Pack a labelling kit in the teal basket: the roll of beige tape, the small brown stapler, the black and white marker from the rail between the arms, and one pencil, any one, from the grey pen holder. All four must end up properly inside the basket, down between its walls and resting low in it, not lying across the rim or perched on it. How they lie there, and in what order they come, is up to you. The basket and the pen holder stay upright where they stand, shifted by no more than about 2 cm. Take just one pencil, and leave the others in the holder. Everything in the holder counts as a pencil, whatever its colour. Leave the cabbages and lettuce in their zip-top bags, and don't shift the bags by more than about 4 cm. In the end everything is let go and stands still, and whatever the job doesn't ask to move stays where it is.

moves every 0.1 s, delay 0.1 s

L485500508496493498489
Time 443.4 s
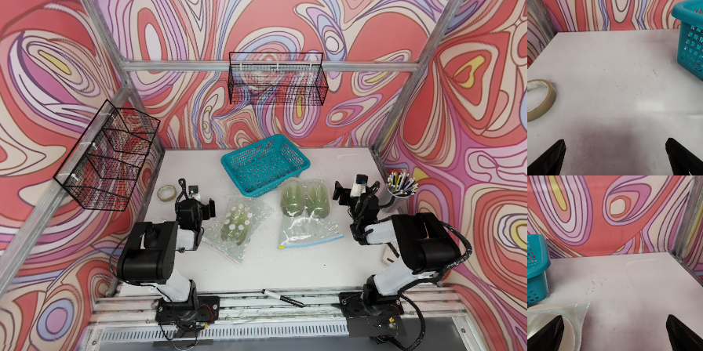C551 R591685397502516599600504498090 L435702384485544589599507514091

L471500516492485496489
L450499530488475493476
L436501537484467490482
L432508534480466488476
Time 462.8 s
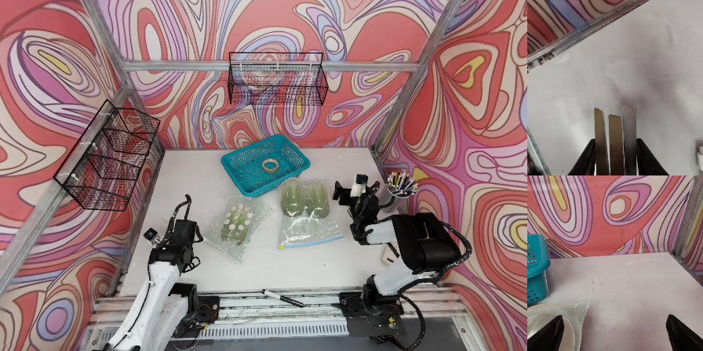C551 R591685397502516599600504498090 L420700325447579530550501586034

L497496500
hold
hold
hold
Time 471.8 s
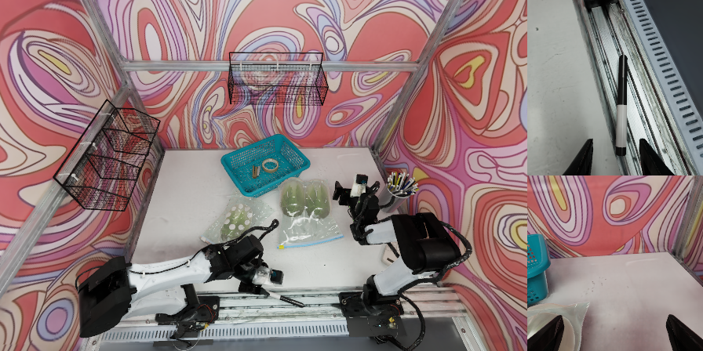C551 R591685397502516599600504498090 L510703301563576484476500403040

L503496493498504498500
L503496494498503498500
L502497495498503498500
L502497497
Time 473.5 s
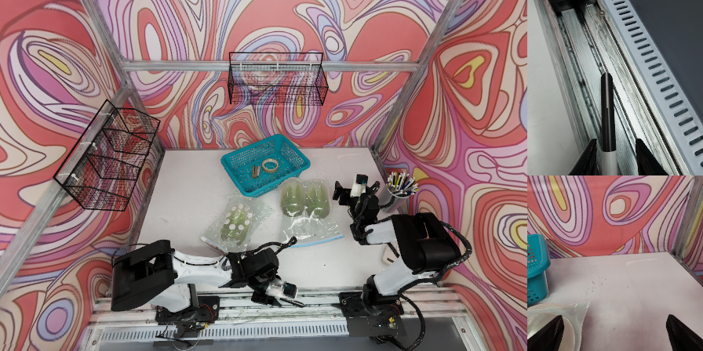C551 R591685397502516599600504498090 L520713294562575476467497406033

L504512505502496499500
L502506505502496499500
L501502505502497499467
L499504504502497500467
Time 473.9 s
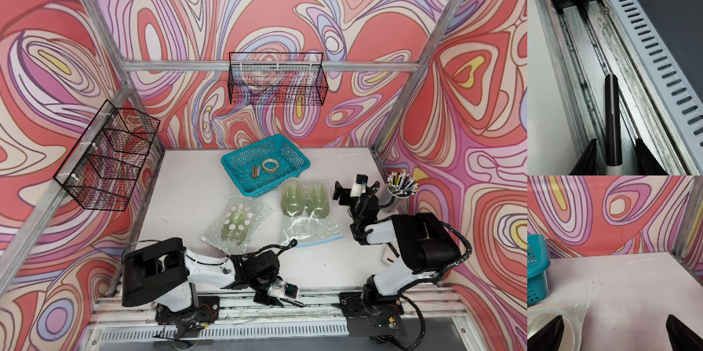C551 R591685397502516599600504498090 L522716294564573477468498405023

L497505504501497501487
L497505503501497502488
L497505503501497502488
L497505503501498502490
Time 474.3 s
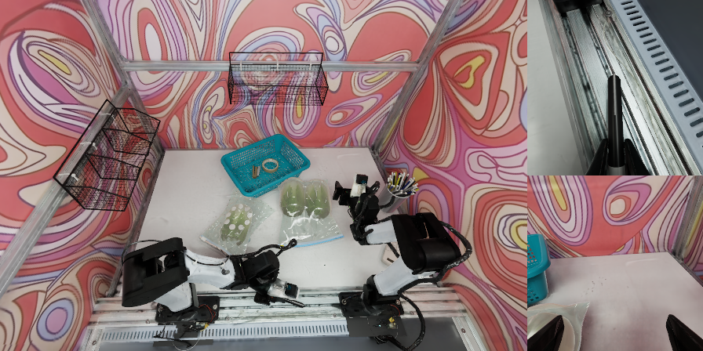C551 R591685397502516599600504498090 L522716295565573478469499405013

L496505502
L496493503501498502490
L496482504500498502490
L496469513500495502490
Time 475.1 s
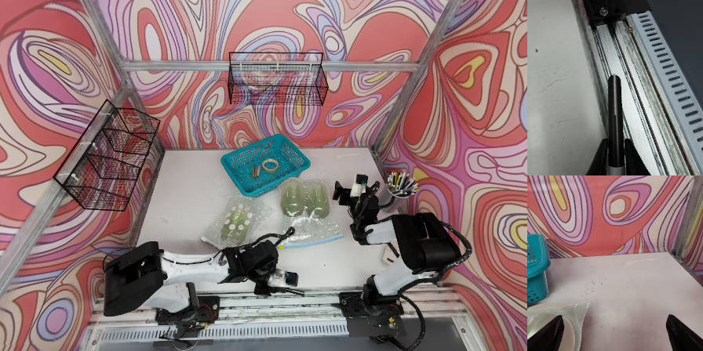C551 R591685397502516599600504498090 L522705302567573486479501402013

L496475525498491502490
L497482513498495501490
L499485506
L501485502
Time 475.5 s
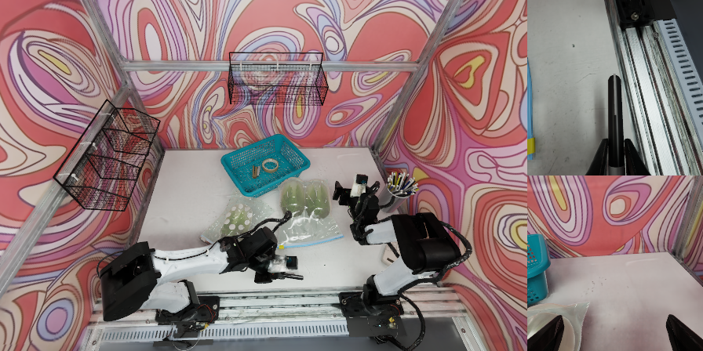C551 R591685397502516599600504498090 L521701310565576492488499401013

L503484503
L504483503500500496490
L505485503500500496490
L503491501
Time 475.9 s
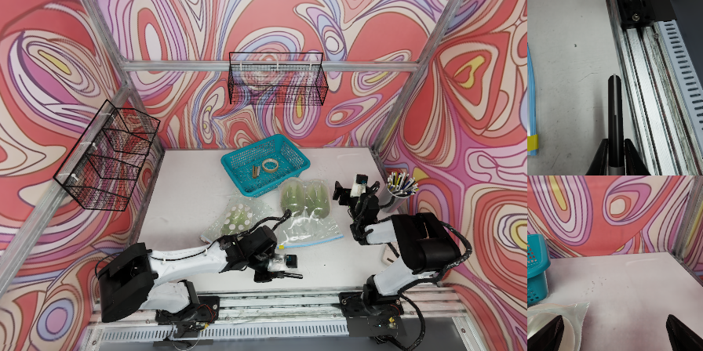C551 R591685397502516599600504498090 L521699310565575492489500401013

L501497498
L500499497
L501499498
hold
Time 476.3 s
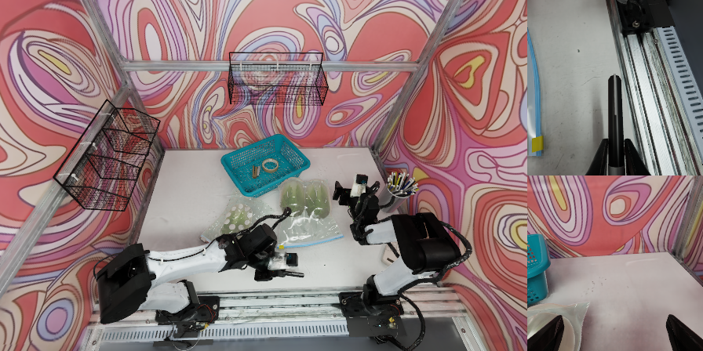C551 R591685397502516599600504498090 L521697310566574492489499401013

hold
hold
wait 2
L500494516501496500490
L500487531501493500490
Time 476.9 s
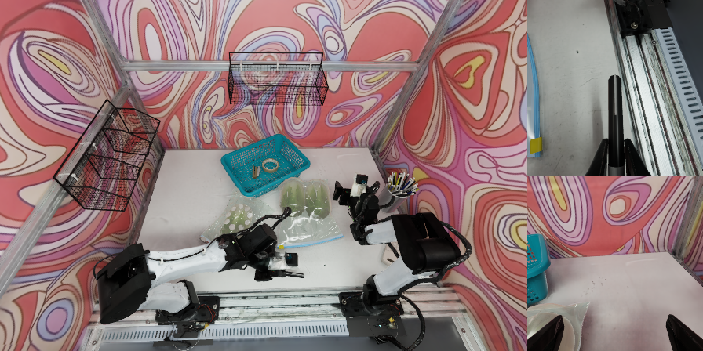C551 R591685397502516599600504497090 L521697310567574491489499401013

L499479553502489499490
L498477564502489500490
L494481568501489502490
L492483568501491503490
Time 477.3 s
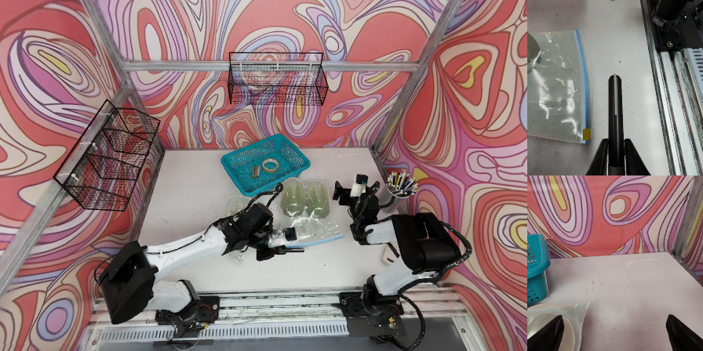C551 R591685397502516599600504497090 L521687329570571504504502400013

L489486566500492503490
L488489566500492503490
L486492567499492503490
L486494567499493503490
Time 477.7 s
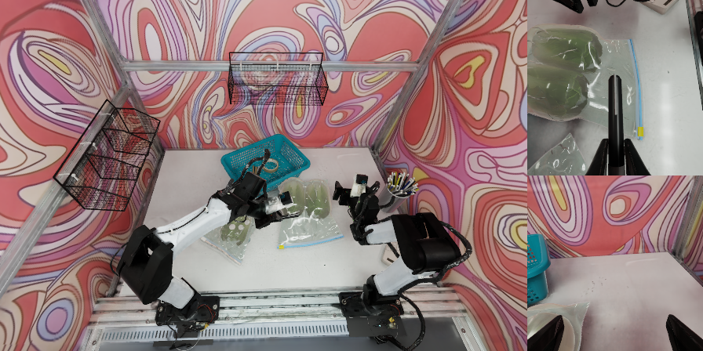C551 R591685397502516599600504497090 L518678355569570516519504402013

L485496569499494503490
L485498569499495503490
L484503568499497503490
L484507568499497502490
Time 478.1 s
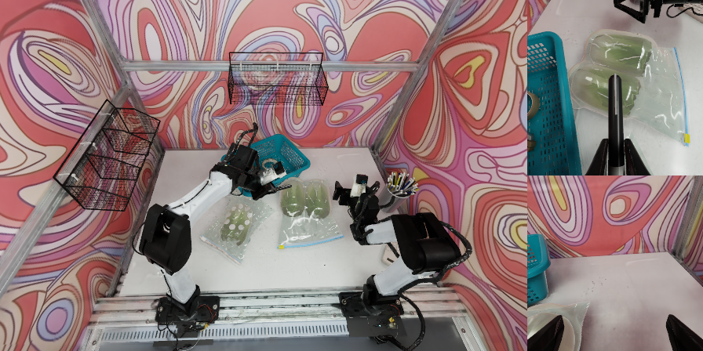C551 R591685397502516599600504497090 L513672381567570526530507405013

L485516567498498503490
L487522566498499503490
L493534554497501503490
L497544542495502503490
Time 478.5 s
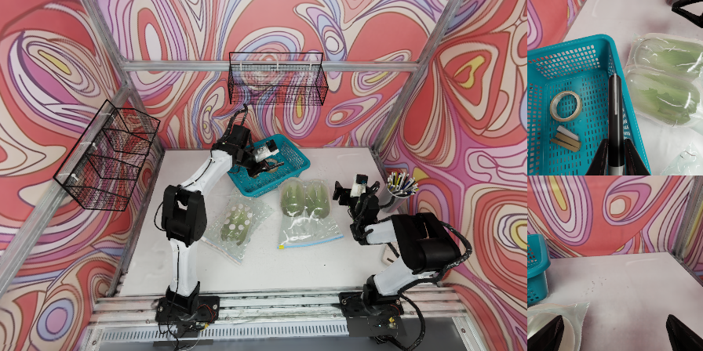C551 R591685397502516599600504497090 L507672406565569532536510407013

L503554527494503503490
L508558521494503503490
L510561518495502503490
L512560520497502502490
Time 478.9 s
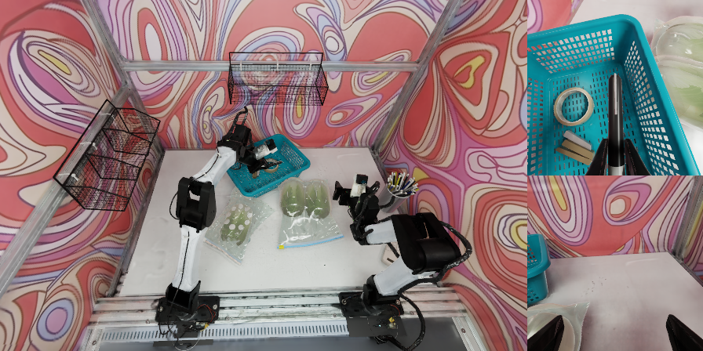C551 R591685397502516599600504497090 L507685417564572529536506407013

L514558521498502502490
L514557521
L512550516
L509544510499502501490
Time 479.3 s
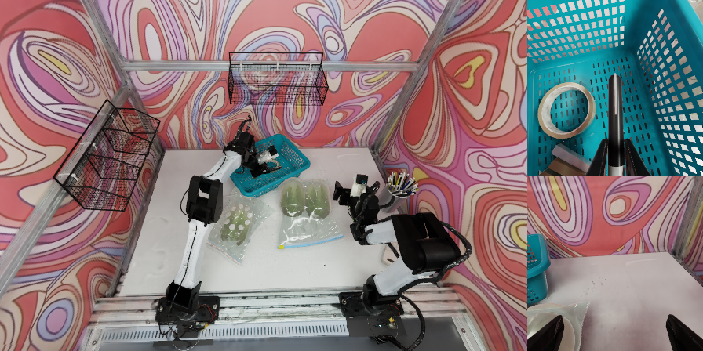C551 R591685397502516599600504497090 L509700424563573527535504407013

L508537505
L508532503
L507526500
L506523498
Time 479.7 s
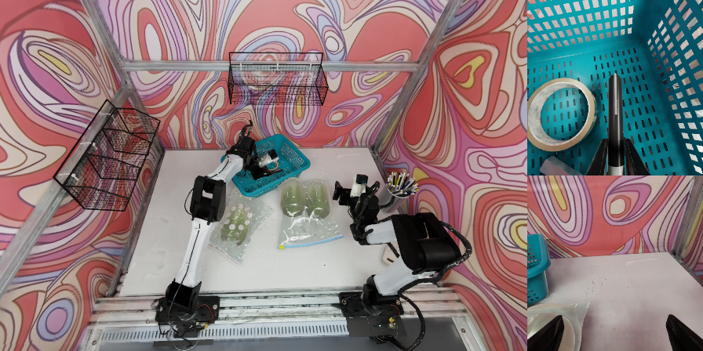C551 R591685397502516599600504497090 L510706426563573527535504407013

L505524496498502502518
L505525495497502502518
L505525494496502502515
L505525494497502502500
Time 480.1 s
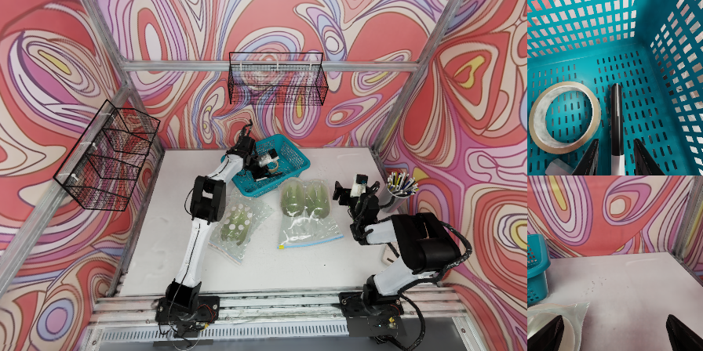C551 R591685397502516599600504497090 L510707427563572528535505407030

L504521495497502502500
L503512496
L501505498
hold
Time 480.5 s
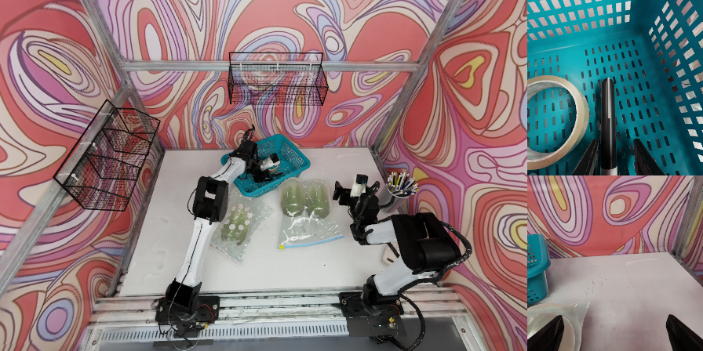C551 R591685397502516599600504497090 L511712426563574525534503406030

hold
hold
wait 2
R507493494497503500494 L498487499
R514486489493505500494 L497474497501499500500
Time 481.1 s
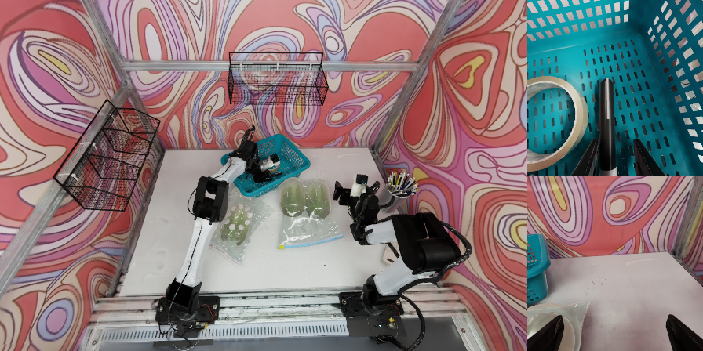C551 R591685397502516599600504497089 L511712425563574525533503406030

R521478483490508501489 L493455489
R526476481488510501492 L489435482503499499500
R529483479484512502488 L485415475505499498500
R529493476480512502491 L484403473507499497500
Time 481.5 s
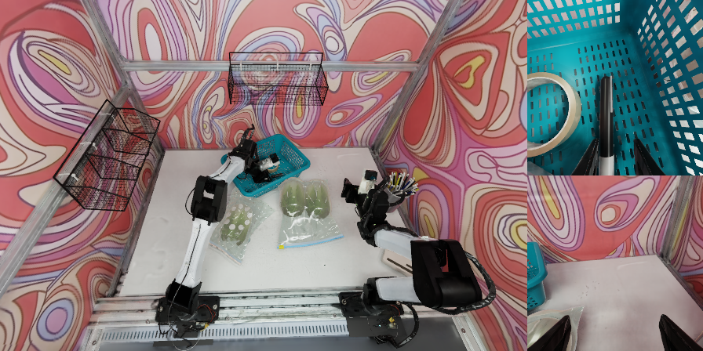C551 R596675393508519598600504491075 L510707421562575523533501406030

R531498469477513503486 L477407470507496497500
R531498465476514504491 L469420467505492497500
R536497460475517505484 L451448464502481496500
R540497458474519506488 L439467467502470494500
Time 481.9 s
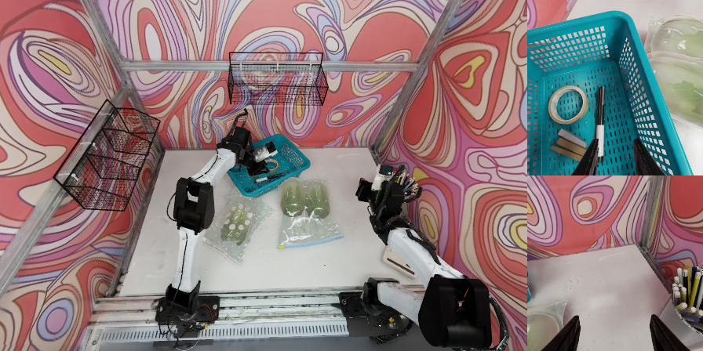C551 R606668386519533592598503478057 L505682412564571530536507407030

R550503462473523508480 L430478469503460493505
R557508467472525509487 L428474476507454491505
R550514477476522509488 L430467480511452491505
R538518484479517508494 L430463480513450491500
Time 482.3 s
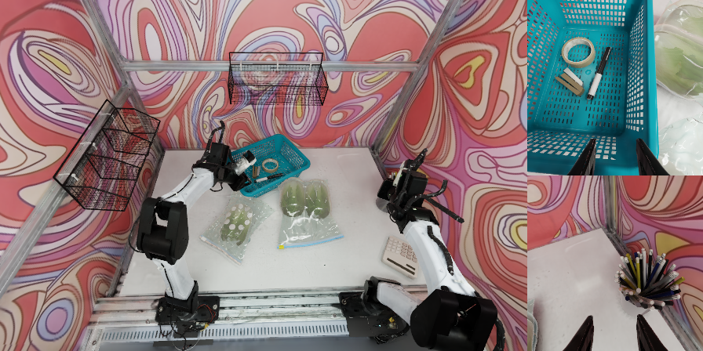C551 R623663378537552577590502456034 L484681395552572546565502424035

R519516487486510506500 L431465481513450491500
R507508491492505504500 L430470480512450492500
R502501493497503502500 L439476485510456493500
R502496496 L449481489508463494500
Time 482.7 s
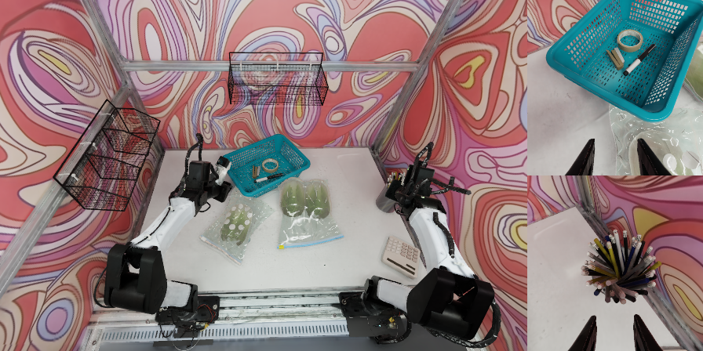C551 R629669375540565564585499448030 L466675384529565570592503460036

R503494498 L466485497506474495500
R503494498 L478488500505483497500
R503494499 L486490502505489498500
R502497499 L489490502505493498500
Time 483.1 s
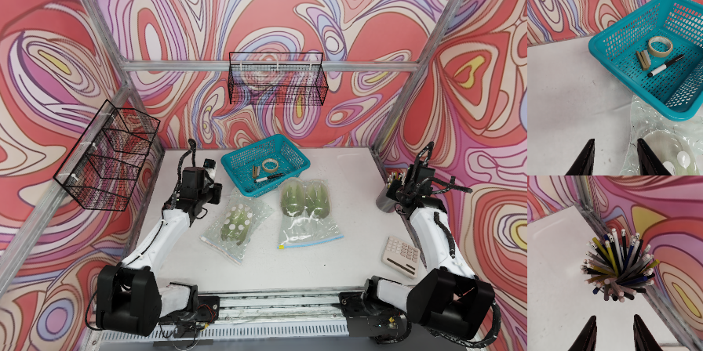C551 R630668375541565564585499447030 L458673381515563577598501481036

L491489502505494499500
L492487502505495499500
L493488502505496499500
L495492501503497499500
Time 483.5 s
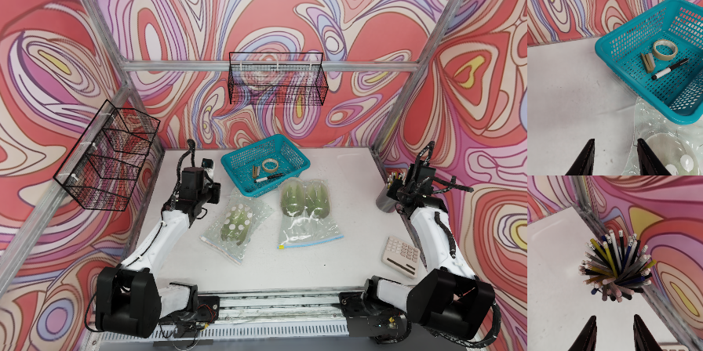C551 R630667375541566563584499446030 L456672382512561578599500484036

L498497501
hold
L500502500
L501502499
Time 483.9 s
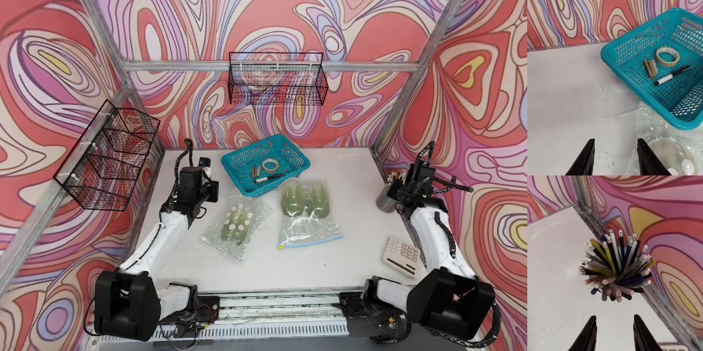C551 R630667375542566563584499446030 L455670382510559580599500487036

L501502499
L501502499
L501502499
L501502499
L501502499
L501502499
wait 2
R504505499507496500500
R509510497515492500500
R512517495523486500493
R508516498529481499493
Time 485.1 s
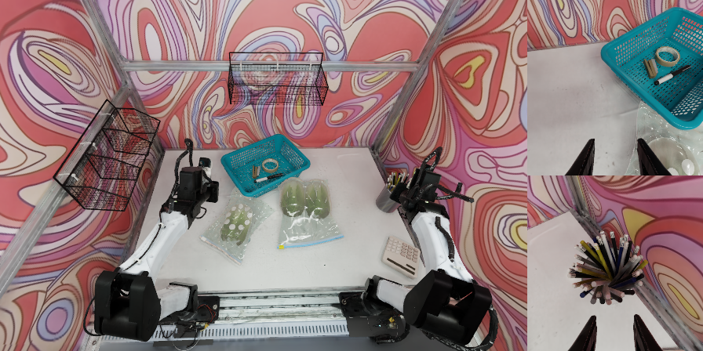C551 R634671372542562567583504445028 L455670382510559580599500487036

R504508507532477497492
R501500512534475495500
R498493514533475494495
R496492513531476493500
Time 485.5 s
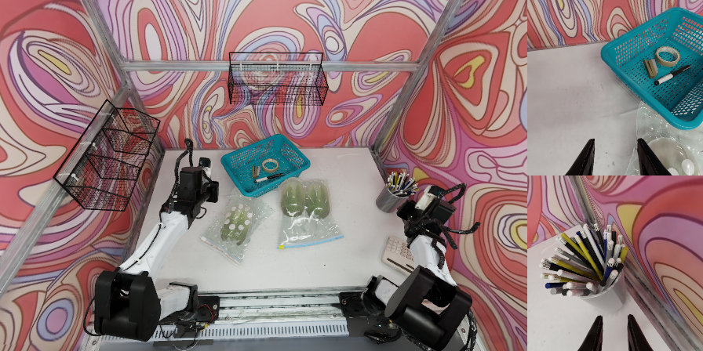C551 R641680369533545583587519455018 L455670382510559580599500487036

R492491512529477492500
R491490510527478492500
R489488510525479492500
R488486510524480492500
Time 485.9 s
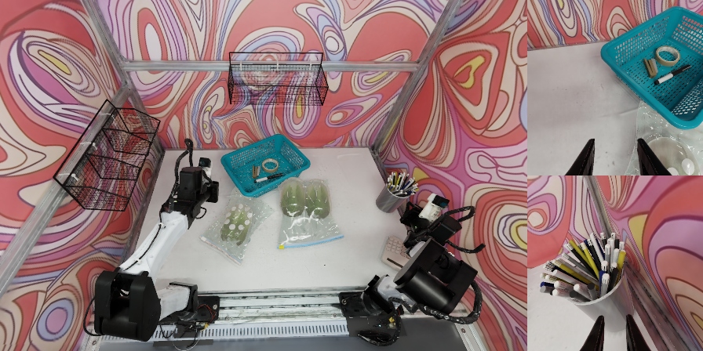C551 R644683371520524595592527473017 L455671382510559580599500487036

R485485510522482492495
R484486508519483493495
R483485504514487494500
R485485500510491494500
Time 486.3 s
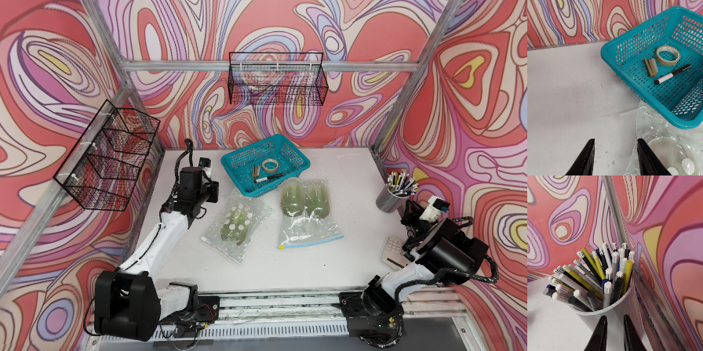C551 R644684375508507599595528490012 L455671382510559580599500487036

R487487498507494495500
R489494498504495498500
R490501498501496500500
R491505498500496501500
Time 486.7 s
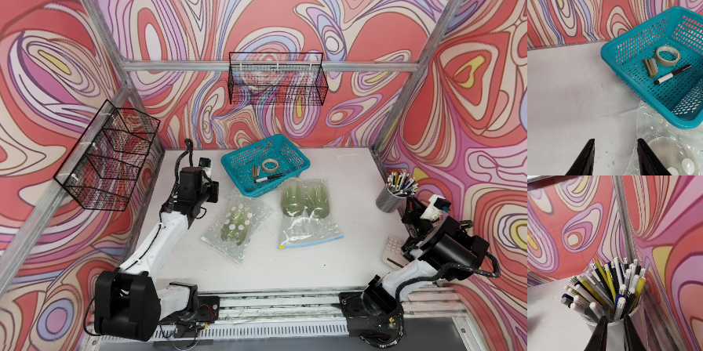C551 R643679375504499600597523496012 L455671382510559580599500487036

R492506498499497502500
R494506498
R496504498
R498502499
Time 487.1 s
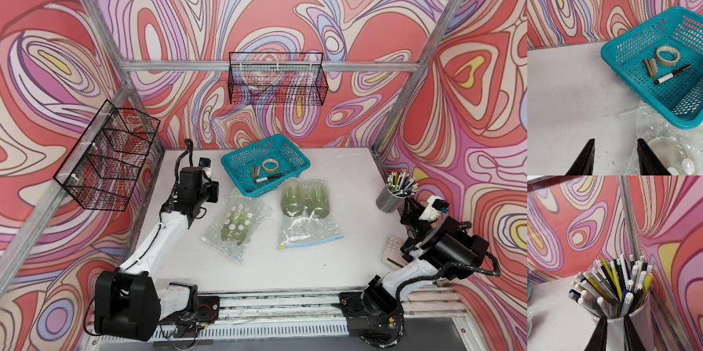C551 R641680375501499600597524499012 L455671382510559580599500487036

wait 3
R501498504
R501497509500501501500
R502495513
R503493515
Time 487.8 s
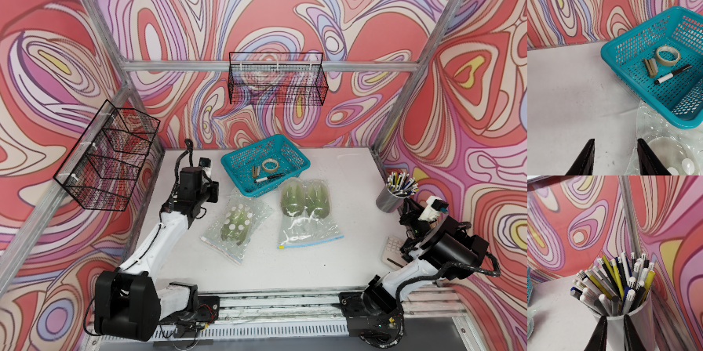C551 R640680375501500600597525500012 L455671382510559580599500487036

R505493513
R506495508
R505496505
R505496505
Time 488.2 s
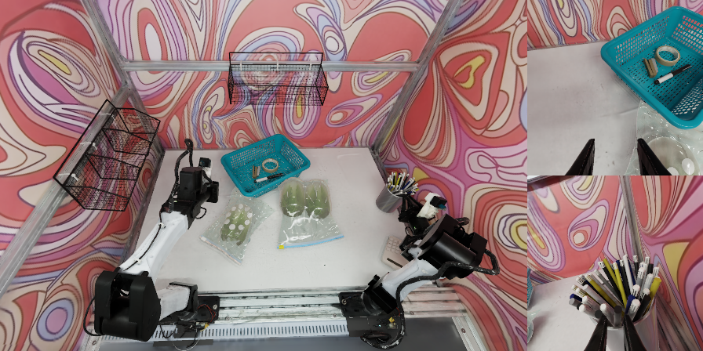C551 R640680377500500600597526500012 L455671382510559580599500487036

R504496505
R504495505
R503496504
R502497502
